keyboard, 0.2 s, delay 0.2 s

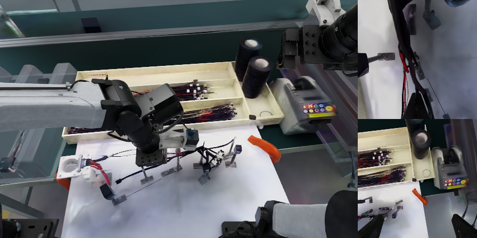R 255 278 343, 2 87 49, 100 0 -3, 95. L -47 516 247, 25 97 1, 5 0 -100, 3. Camera 596, 0 81 59, 100 0 0

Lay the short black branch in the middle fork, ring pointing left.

L> a1 s1 z12
